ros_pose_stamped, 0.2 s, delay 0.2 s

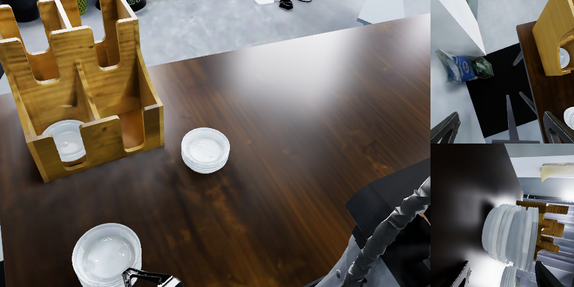R 98 23 42, 79 52 -33, 27 18 94, 72. L 278 361 313, 49 3 -87, 1 -100 -3, 93. Camera -83 7 554, 63 -21 -75, -21 -97 10
right_pose: {position: {x: 0.0985, y: 0.0227, z: 0.0416}, orientation: {x: 0.386, y: 0.718, z: 0.508, w: 0.277}}
right_gripper: {position: 0.0720}
left_pose: {position: {x: 0.2780, y: 0.3612, z: 0.3134}, orientation: {x: -0.968, y: 0.001, z: -0.251, w: 0.015}}
left_gripper: {position: 0.0932}

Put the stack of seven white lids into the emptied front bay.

right_pose: {position: {x: 0.1160, y: 0.0393, z: 0.0368}, orientation: {x: 0.374, y: 0.730, z: 0.505, w: 0.270}}
right_gripper: {position: 0.0724}
